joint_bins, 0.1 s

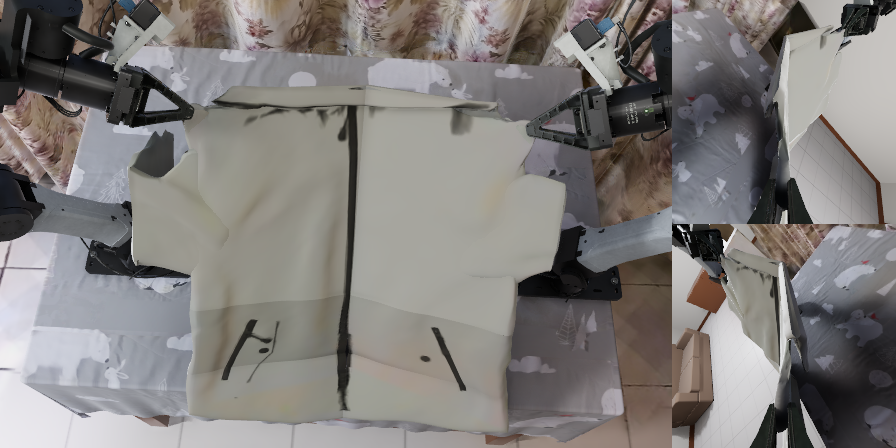R joints 75 61 119 -88 -10 43, 19 -218 466, 5 87 -49, 64 -40 -66, 9. L joints -58 60 118 -89 26 -32, 23 227 464, 4 -88 -47, -66 -37 65, 10. Camera -449 10 1144, 43 2 -90, 5 -100 0

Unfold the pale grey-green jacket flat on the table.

130 128 128 128 131 129 0 125 128 128 129 126 127 0
